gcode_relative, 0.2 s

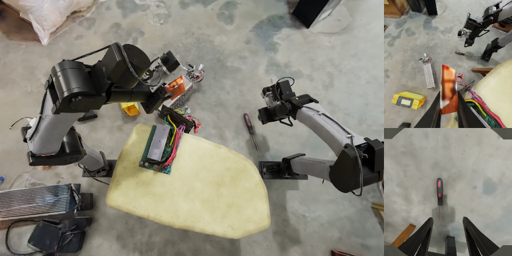R 237 -325 160, 21 6 -98, 26 -96 0, 58. L 179 75 501, 37 -57 -74, -84 -54 -1, 24. Camera -76 2 985, 29 1 -96, 1 -100 -1

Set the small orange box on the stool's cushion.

T1 G91 G1 X0.0 Y0.0 Z0.0 A0.0 B0.0 C0.0 S58.9
T2 G91 G1 X-47.8 Y-29.3 Z-1.4 A-1.3 B-0.6 C-8.7 S0.0
